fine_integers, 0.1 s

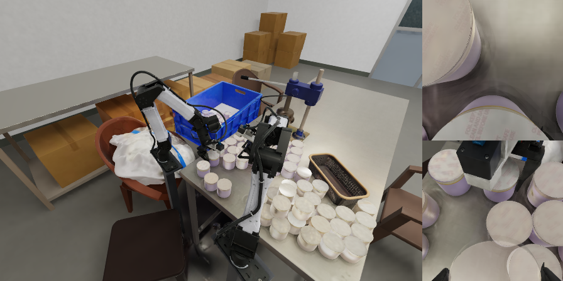R 276 -1 138, -37 61 -70, 86 50 -2, 66. L 203 134 31, 9 -46 -88, -98 -18 0, 69. Camera -232 -451 732, 46 63 -62, 81 -59 0
27571,-95,13818,-12042,-20746,-4790,6585,20283,13429,3140,21375,-17775,5329,6876

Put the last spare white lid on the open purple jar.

27551,-105,13822,-12044,-20742,-4780,6118,20262,13533,3082,21417,-17806,5265,7764
